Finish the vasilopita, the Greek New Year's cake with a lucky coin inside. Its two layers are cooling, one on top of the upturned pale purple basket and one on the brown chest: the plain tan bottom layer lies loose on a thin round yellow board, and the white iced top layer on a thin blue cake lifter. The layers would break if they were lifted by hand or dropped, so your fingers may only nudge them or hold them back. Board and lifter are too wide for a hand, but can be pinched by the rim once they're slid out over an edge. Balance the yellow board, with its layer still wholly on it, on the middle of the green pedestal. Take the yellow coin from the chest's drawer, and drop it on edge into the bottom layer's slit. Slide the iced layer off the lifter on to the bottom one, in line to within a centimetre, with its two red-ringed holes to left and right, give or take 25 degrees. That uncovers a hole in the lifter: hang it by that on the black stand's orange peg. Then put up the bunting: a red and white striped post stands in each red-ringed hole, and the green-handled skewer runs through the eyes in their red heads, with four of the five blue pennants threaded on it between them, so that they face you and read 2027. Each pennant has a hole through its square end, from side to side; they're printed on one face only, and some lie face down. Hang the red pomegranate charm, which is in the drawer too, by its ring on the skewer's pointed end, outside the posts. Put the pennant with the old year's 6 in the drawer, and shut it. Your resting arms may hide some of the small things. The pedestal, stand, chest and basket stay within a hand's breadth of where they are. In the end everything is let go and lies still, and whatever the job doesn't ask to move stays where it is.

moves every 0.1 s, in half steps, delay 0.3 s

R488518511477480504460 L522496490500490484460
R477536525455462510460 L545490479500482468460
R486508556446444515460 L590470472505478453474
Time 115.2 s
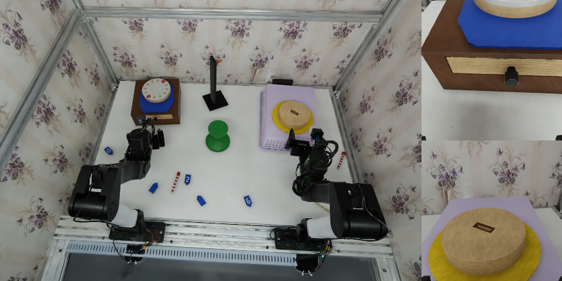C560 R590699377510508599599505490090 L430715389487545589599503513090

R497484580446434519460 L614448469513476442494
R512490593445432520460 L629438472517476437500
R514516593440430520478 L630434478521476435500
R515552586440434520500 L630436478520476433500
R517562578445438520500 L633438479520476433500
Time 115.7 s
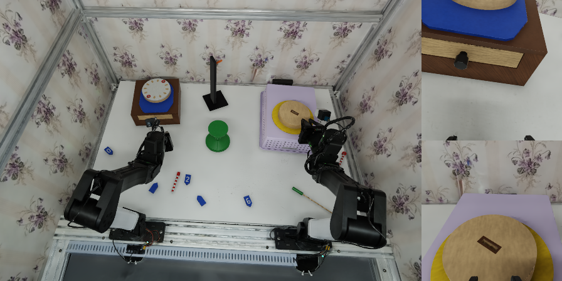C560 R594691393486526595599510512003 L452711383497545589597478514046

R514566561454446517500 L636448480517476433500
R513562550461452516500 L638454479515478434500
R508562539466460513500 L638456479514478432500
R510558538472464511500 L639452480516480431500
R508554530478472510500 L640452480518480430500
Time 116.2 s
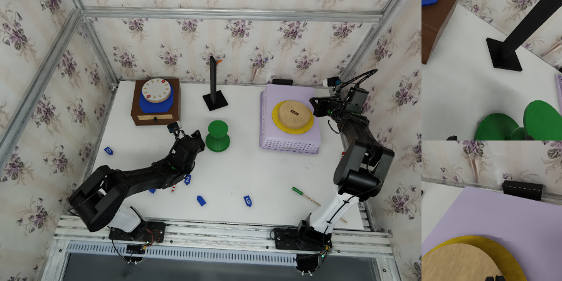C560 R603697415458547578591523535000 L482702377510537592582445513046

R508550523484480509500 L642456479518482430500
R503534505491488508500 L645462475516482431500
R500514500497492506500 L645464475514482432500
R497502495499494505500 L645468475514484432500
R498496497500494504500 L645474475513484435500
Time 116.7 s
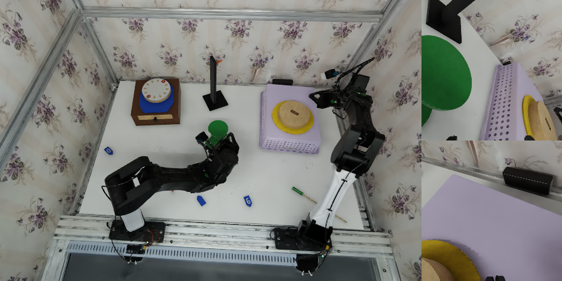C560 R607707427446554564584529546000 L516697371520525595555417510046

R498502497500496504500 L640484475511486438500
R497506495499496505500 L639492473511488443500
R497508495499496505500 L607498478507490457500
R497508495499496505500 L578506483505492469500
R499508494499496505500 L534506495503494485500
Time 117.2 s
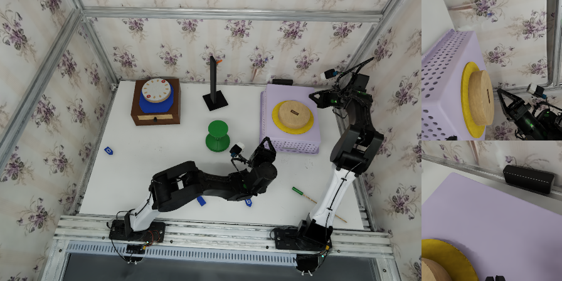C560 R607707427446555564584529546000 L553694363524508597515401504046

R500506496 L513502502502494492500
L497502506501494497500
L499502505
R499494503 L499506505
R501496502 L499506505
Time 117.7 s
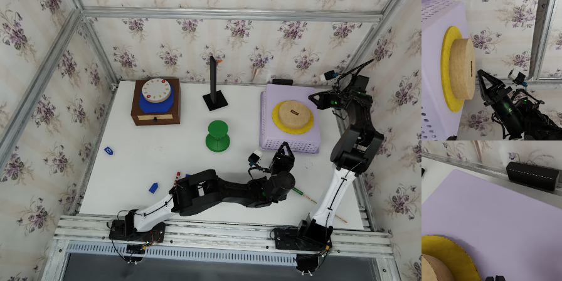C560 R607708426443554562582532547000 L564695360524502597502400502046

L498506504
L498506504
L499504503
hold
hold
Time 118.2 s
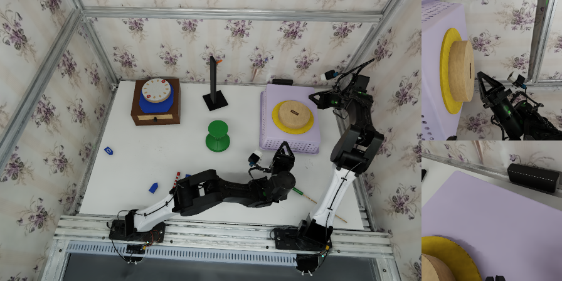C560 R607707426443554562582532548000 L563695360522502597502400502046

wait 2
R502516503502500499500
R504532507505500497500
R502546503
R501558497502500499500
R498548497
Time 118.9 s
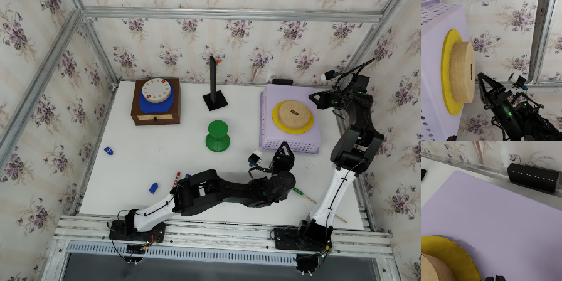C560 R607708427443553563582531548000 L563695361522502598502400502046

R496532498
R494516494503502498500
R490506490
R484506484
R480506477495504499500
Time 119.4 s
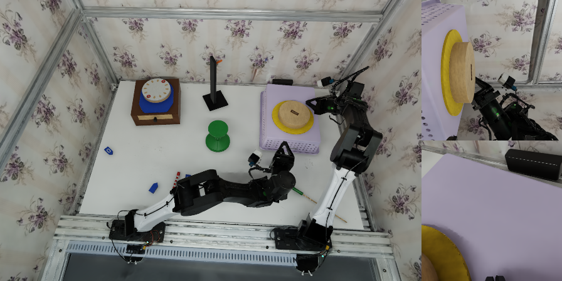C560 R606716426442553562582531549000 L563695361522502598502400502046

R476506470493506500500
R471506466491506501500
R466506464491506501500
R462506466490504499500
R458506467490504499500
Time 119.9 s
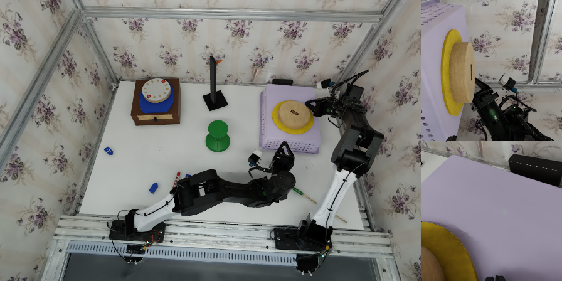C560 R605716424443550565582528550000 L563695361522502598502400502046

R455506466490504499500
R454506464491504501500
R454504464491504501500
R456504463491504501500
R455506461490504499500
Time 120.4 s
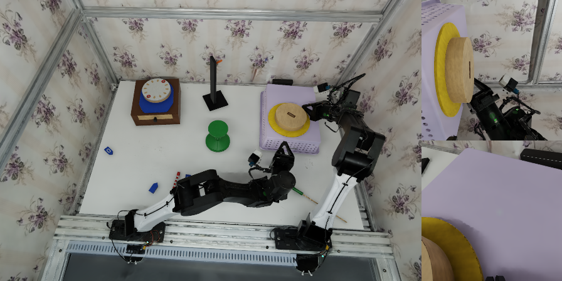C560 R600716419443550565582528550000 L563695361522502598502400502046

R454506460490504499500
R454504460491504501500
R454506460491504501500
R456506459491504501500
R464508465488504500500
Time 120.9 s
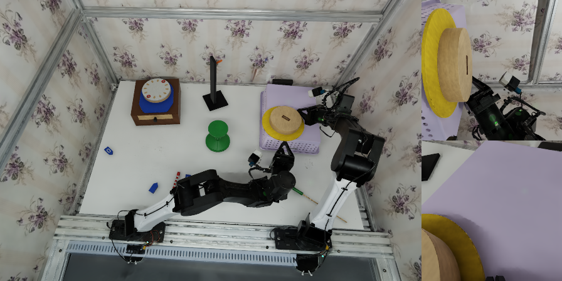C560 R594716413443551565582529550000 L563695361522502598502400502046

R474510471488502500500
R489508485487502501500
R499506491487502501500
R503500494487502501500
R506494499489502502500
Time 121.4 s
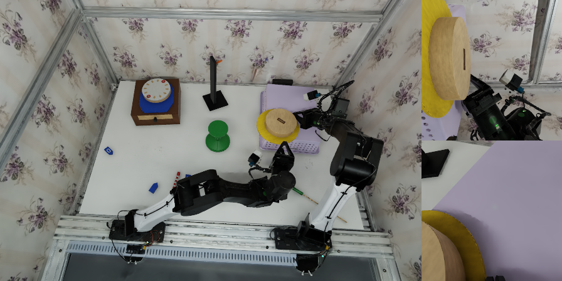C560 R589716409443551564582529550000 L563695361522502598502400502046

R509482504491502501500
R510470506493502500500
R513456506
R514450504
R513448502497502499500
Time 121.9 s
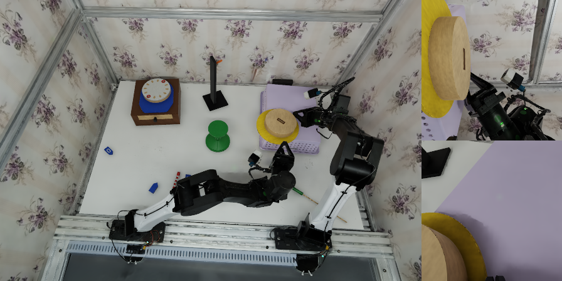C560 R589713410441554561581534548000 L563695361522502598502400502046

R511448503501502497500
R508462502
R505472501503502498500
R504482500
R503486498
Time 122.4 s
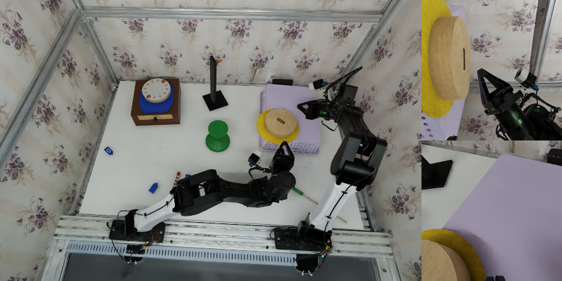C560 R591705412442554561581533548000 L563695361522502598502400502046

R503486498
R503486498
R502486499
R502486499
R502486499
R502488499
R502488499
R502488499
R502488499
R502492499
hold
R502506499
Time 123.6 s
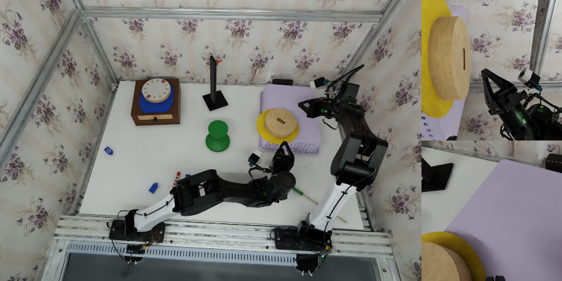C560 R592702412442553562582532548000 L563695361522502598502400502046

R500506500
R500504500
hold
hold
L495522507501502495500
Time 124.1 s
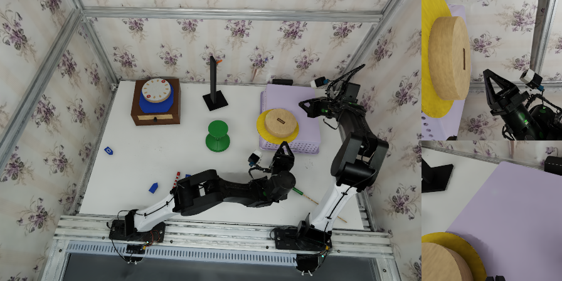C560 R592702412443553562582532548000 L563695361522502598502400502046

L493546516503502489500
L488578523502502492500
L483604526
L486592524498502501500
L492564518498504501500
L502530524
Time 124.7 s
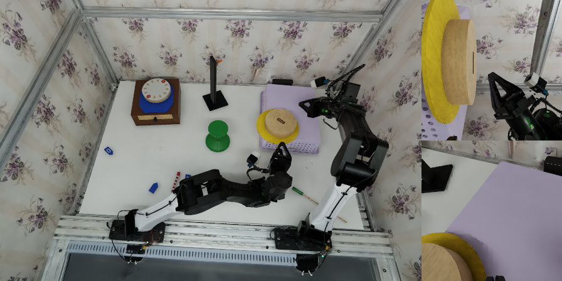C560 R592702412443553562582532548000 L562702363521501598499400501046

L507514533501504497500
L510508542
L513504548
L513500543
L514498540
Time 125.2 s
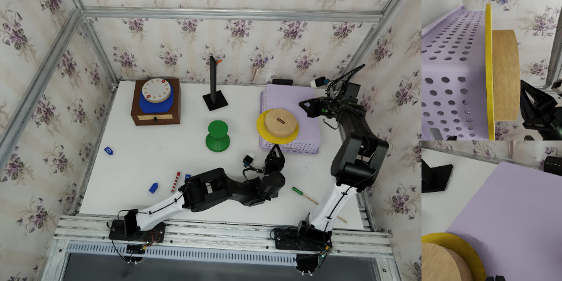C560 R592702412443553562582532548000 L561714370521503598503400502046

L509502525500502500500
L506504510
L504506502
L505506497
L503506498
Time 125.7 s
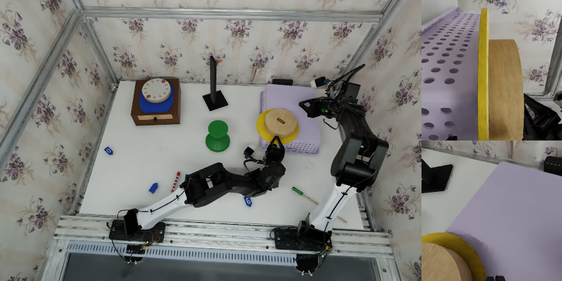C560 R592702412443553562582532548000 L562713377521502598501400501046

L503506498
L505506497
L503504498
L503504498
hold
hold
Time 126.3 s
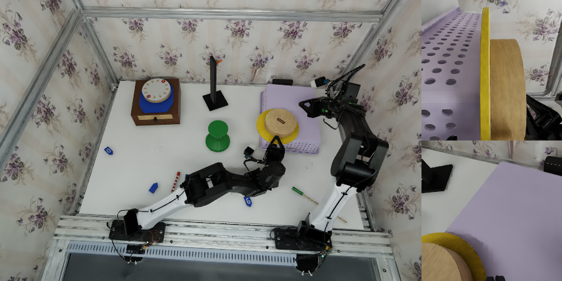C560 R592702412443553562582532548000 L562714378521502598501400502046

hold
L502498499501500497460
L502498499501500497460
L499498498499500498477
L499500498
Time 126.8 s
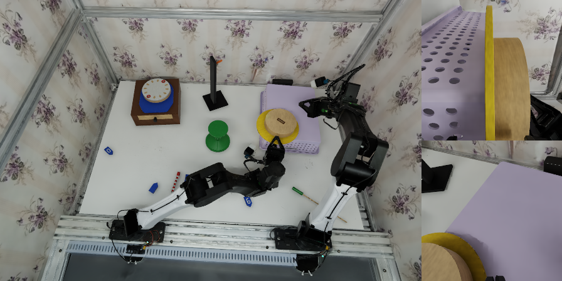C560 R592702412443553562582532548000 L563714377522502598502400502035

hold
hold
hold
hold
hold
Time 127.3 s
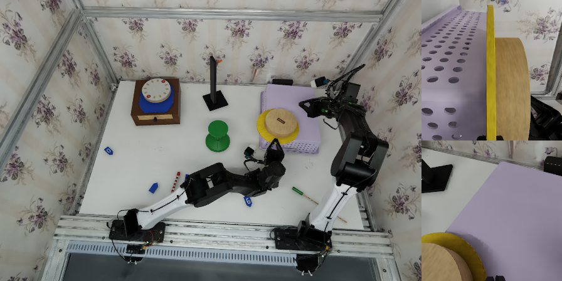C560 R592702412443553562582532548000 L563714378522502598501400502005

hold
L498482501499500503497
L498464501499500505497
L497444499
L499422498
L499410498
L499400498503500494497
L500406500505500485497
L500410500508500482497
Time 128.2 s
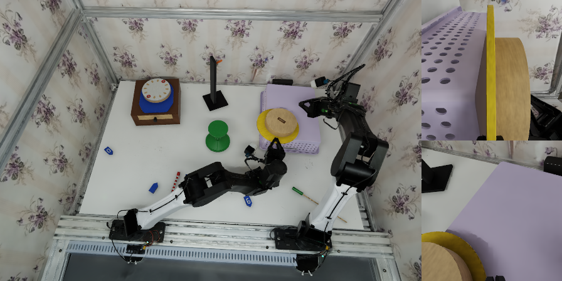C560 R592702412443553562582532548000 L563712377522505598506400504005

L500418500507500480497
L500420500507500480497
L500420500507500480497
L500418500507500480497
L500424500507500480497
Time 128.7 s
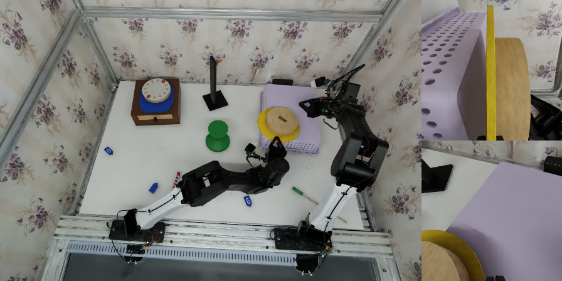C560 R592702412443553562582532548000 L563710377522507597510401505005

L500442500506500483497
L500470500505500488497
hold
L501508502
L501512502
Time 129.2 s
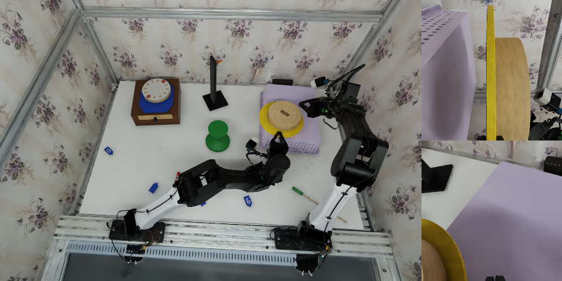C560 R592702412443553562582532548000 L563699377522503597502400502005

L500512500
L500512500
L501512502
L503512501
L502512499
L502512499
L501512502
L471506498500494500497
L444500495501490495497
L406500489501484495497
L381480490503482494497
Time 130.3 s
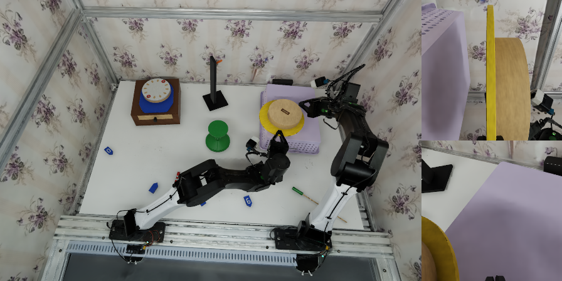C560 R592702412443553562582532548000 L563698377522501597499400501005

L370448491505478488497
L368430495508478482497
L367438493506478483497
L366456491505478488497
L367472489504478491497
